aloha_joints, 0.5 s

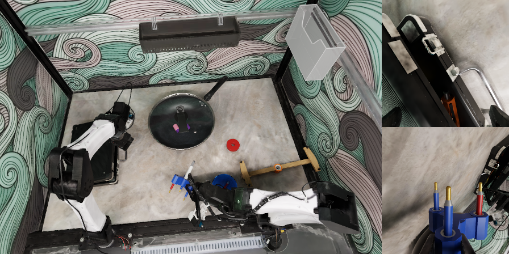R joints 73 62 23 -1 16 -102, 135 -30 100, 50 61 -62, 1 71 70, 24. L joints -13 107 76 -48 -23 21, 389 284 82, 27 35 -90, -47 -77 -43, 92. Camera -116 -31 968, 52 -2 -86, -9 -100 -3
[-0.231, 1.872, 1.329, -0.831, -0.408, 0.368, 0.99, 1.271, 1.087, 0.394, -0.019, 0.280, -1.776, 0.26]

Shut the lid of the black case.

[-0.215, 1.937, 1.328, -0.860, -0.317, 0.379, 1.00, 1.271, 1.087, 0.394, -0.019, 0.280, -1.776, 0.00]
